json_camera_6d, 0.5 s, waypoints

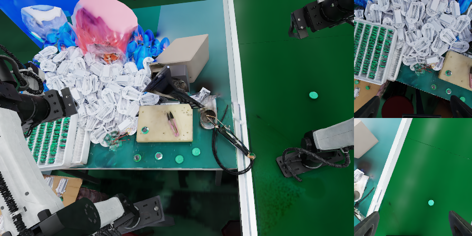R 355 -247 576, 2 0 100, 94 -34 -2, 94. L -321 -19 581, 0 2 100, 94 -34 1, 94. Camera 755, -15 -45 -88
{"right": {"position": [0.355, -0.247, 0.576], "rotation": [-0.338, -0.941, 0.002, 0.941, -0.338, -0.016], "gripper": 0.094}, "left": {"position": [-0.321, -0.019, 0.581], "rotation": [-0.340, -0.940, 0.018, 0.940, -0.340, 0.011], "gripper": 0.094}}

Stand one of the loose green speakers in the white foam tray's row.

{"right": {"position": [0.390, -0.218, 0.619], "rotation": [-0.374, -0.927, -0.006, 0.927, -0.374, 0.011], "gripper": 0.059}, "left": {"position": [-0.321, -0.019, 0.581], "rotation": [-0.340, -0.940, 0.018, 0.940, -0.340, 0.011], "gripper": 0.094}}
